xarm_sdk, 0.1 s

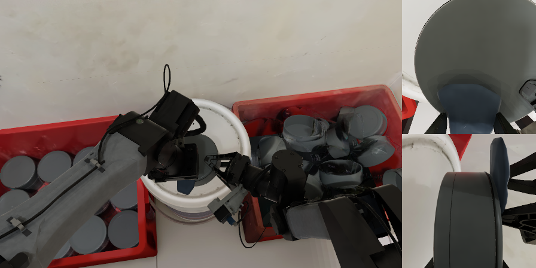R 293 -31 83, 45 86 -23, 1 25 97, 43. L 268 31 107, 10 -24 -97, 0 -97 24, 45. Camera 60 -4 718, 44 0 -90, -1 -100 0
right.set_servo_cartesian([293.4, -31.4, 83.4, 103.4, 6.1, 153.9])
right.set_gripper_position(399)
left.set_servo_cartesian([267.5, 31.2, 107.4, 166.3, -5.5, 1.2])
left.set_gripper_position(417)

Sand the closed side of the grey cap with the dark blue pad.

right.set_servo_cartesian([293.4, -30.4, 86.4, 102.9, 6.2, 154.2])
right.set_gripper_position(0)
left.set_servo_cartesian([265.5, 30.1, 101.7, 166.5, -4.7, 1.4])
left.set_gripper_position(38)
